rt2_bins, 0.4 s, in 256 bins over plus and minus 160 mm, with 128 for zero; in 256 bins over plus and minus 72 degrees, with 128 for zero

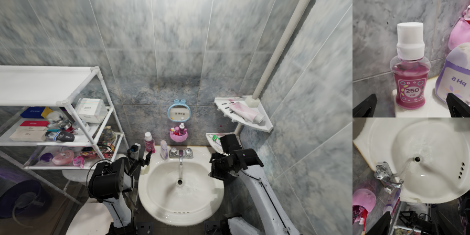R 216 -156 221, 27 29 -92, -95 22 -21, 60. L 393 209 109, 91 -39 -12, -40 -92 0, 94. Camera -79 28 867, 71 -2 -71, -1 -100 2

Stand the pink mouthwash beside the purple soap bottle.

0 128 128 128 128 128 128 93 128 128 128 128 128 128 0
